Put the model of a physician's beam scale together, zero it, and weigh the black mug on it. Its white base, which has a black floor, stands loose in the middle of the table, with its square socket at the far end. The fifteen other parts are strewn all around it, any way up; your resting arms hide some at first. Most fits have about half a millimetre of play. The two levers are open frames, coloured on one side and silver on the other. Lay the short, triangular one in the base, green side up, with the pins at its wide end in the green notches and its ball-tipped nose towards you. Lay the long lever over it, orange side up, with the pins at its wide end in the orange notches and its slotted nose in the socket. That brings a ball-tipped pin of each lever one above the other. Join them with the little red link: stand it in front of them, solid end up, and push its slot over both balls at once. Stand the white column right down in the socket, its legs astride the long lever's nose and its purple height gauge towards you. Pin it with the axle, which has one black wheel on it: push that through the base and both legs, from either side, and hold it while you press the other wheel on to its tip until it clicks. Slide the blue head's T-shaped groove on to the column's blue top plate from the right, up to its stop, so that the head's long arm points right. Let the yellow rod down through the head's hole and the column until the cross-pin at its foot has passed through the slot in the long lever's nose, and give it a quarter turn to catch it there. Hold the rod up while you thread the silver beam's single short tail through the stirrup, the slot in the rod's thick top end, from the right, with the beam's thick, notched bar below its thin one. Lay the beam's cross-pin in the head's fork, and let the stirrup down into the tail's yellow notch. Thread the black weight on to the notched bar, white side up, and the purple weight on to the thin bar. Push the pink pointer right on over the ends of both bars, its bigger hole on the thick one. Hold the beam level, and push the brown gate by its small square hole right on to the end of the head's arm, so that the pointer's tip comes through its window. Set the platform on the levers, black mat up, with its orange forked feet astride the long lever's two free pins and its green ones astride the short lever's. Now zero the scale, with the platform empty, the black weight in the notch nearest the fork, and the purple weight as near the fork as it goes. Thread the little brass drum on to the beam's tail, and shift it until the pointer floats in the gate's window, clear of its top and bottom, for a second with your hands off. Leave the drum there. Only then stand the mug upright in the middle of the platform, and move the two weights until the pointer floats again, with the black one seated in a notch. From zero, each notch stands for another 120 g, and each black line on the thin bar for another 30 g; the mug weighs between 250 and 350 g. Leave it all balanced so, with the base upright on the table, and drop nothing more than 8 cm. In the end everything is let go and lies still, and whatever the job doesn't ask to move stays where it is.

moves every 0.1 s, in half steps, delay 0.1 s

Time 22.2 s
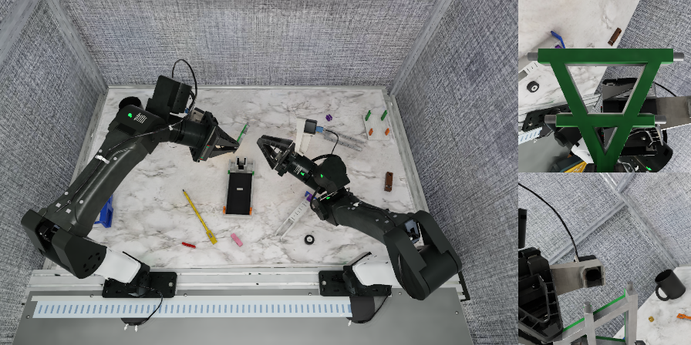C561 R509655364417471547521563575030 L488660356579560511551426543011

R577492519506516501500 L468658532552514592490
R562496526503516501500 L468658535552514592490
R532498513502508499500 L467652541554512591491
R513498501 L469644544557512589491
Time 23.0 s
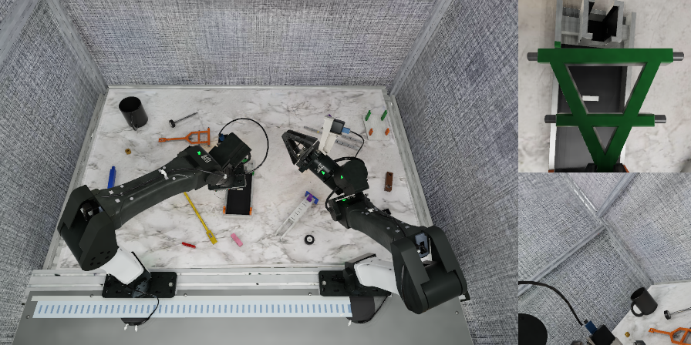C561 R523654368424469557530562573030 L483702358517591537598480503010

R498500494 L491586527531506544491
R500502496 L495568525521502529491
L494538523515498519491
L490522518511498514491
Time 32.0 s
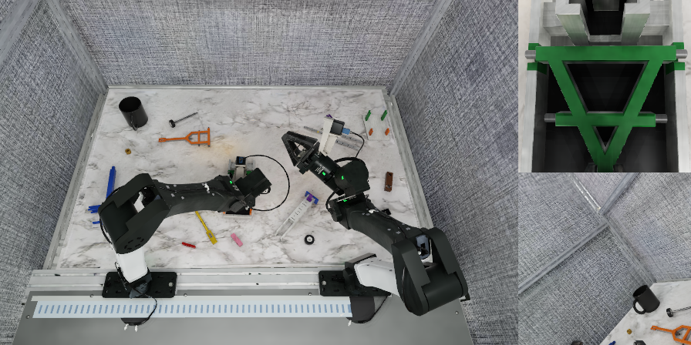C561 R523654367423469556529561574030 L485724361499585553600502498010

L500504496492502495491
L500504496492502495491
L500504496492502495491
L500504496492502495491
L500502496492502495491
L500502496491502497491
L500502496491502497491
L500502496491502497491
L500502496491502497491
L500502496491502497491
L500500496489502498491
L500500496489502498491
L500500496489502498491
L500500496490502499491
L500500496490502499491
L500500496488502500491
L500500496488502500491
L500500496490502499491
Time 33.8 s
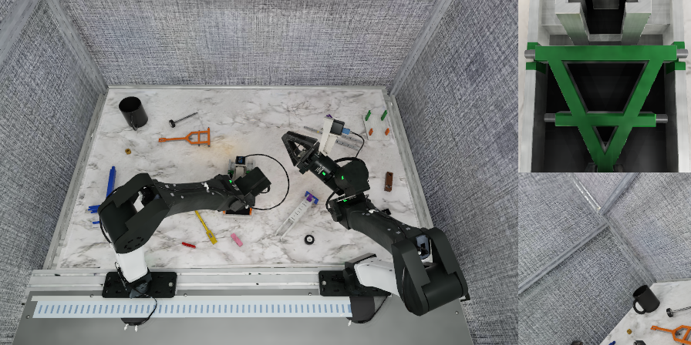C561 R523654367423469556529561574030 L485724361500586551600501498010

L500502496494502502491
L500502496
hold
hold
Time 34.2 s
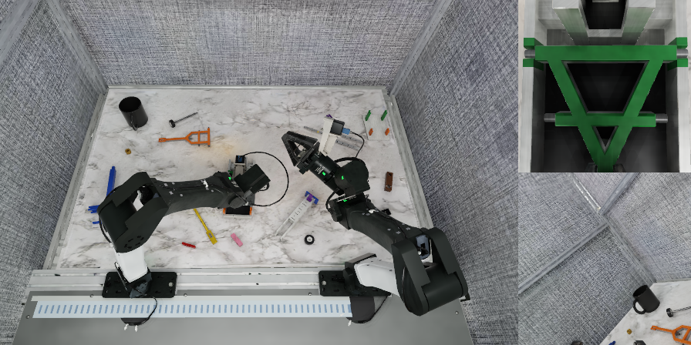C561 R523654367423469556529561574030 L485724361501588548600500498010

L502498499499502503491
hold
hold
L500498500499500503491
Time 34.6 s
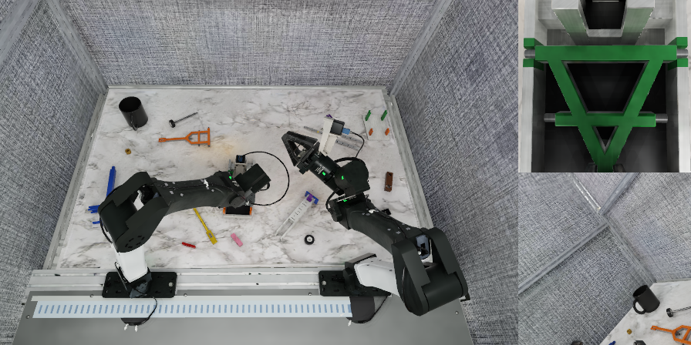C561 R523654367423469556529561574030 L485724361500588547600501498010

hold
hold
hold
L498498501498500501491
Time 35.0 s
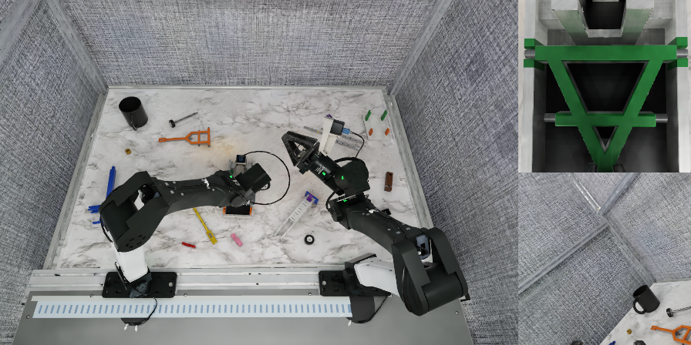C561 R523654367423469556529561574030 L485724361499588547600502498010

hold
hold
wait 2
L502498499498500501491
hold
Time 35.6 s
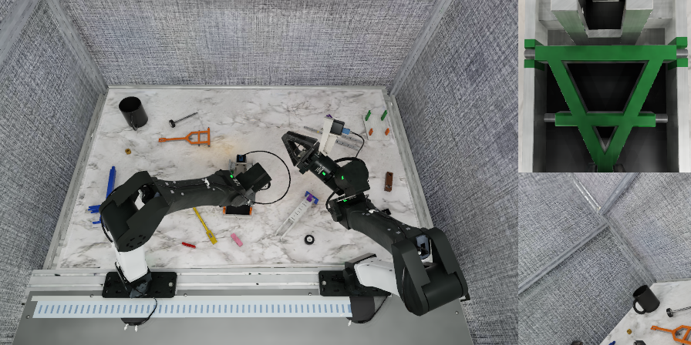C561 R523654367423469556529561574030 L485724361499589546600503497010

hold
hold
L500500500498500501491
hold
hold
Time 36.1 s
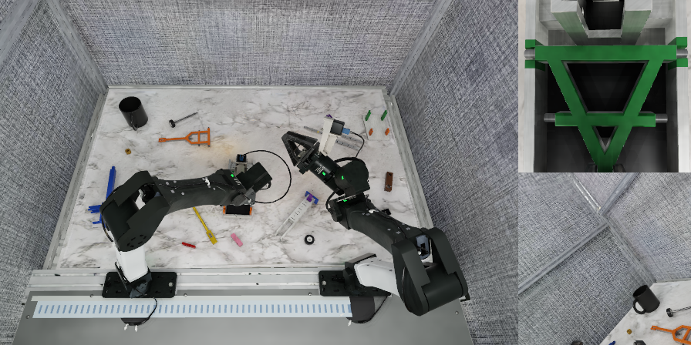C561 R523654367423469556529561574030 L485723361498589546600504497010

L502500499
L504500500
L503500501499500498491
L503502501
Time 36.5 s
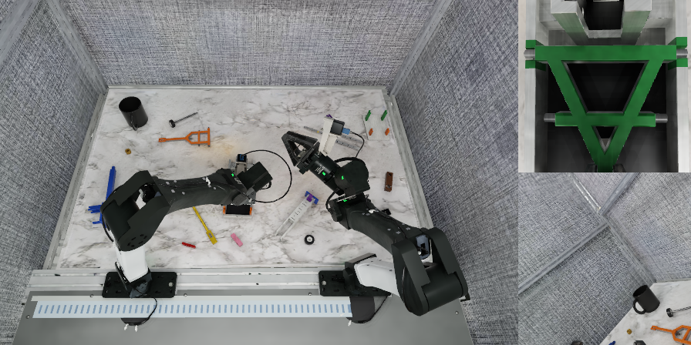C561 R523654367423469556529561574030 L485723361497589546600504497010

L503504501498500494491
L504506500498500494491
L503508501497500492491
L502510499500500493491
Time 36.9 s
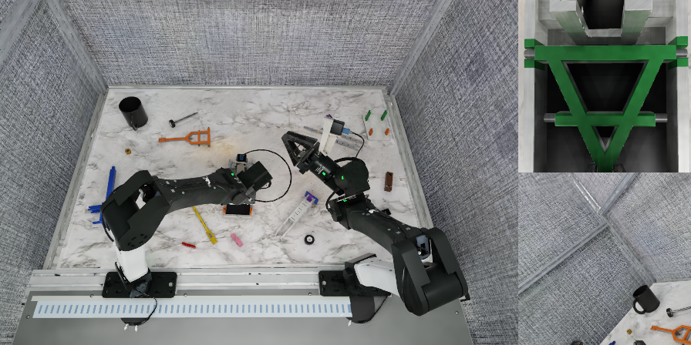C561 R523654367423469556529561574030 L485723361498589545600503498010

L500508500500500493491
L500508500
hold
hold
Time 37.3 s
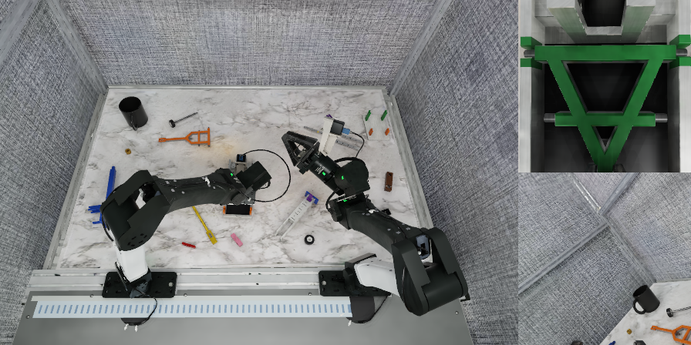C561 R523654367423469556529561574030 L485724361499590544600502497010

hold
hold
hold
hold
hold
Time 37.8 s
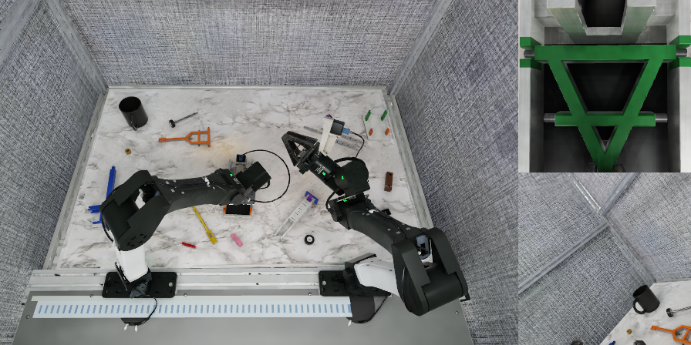C561 R523654367423469556529561574030 L485724361500589545600502498010

hold
hold
L500500500501500497514
L500500500501500497514
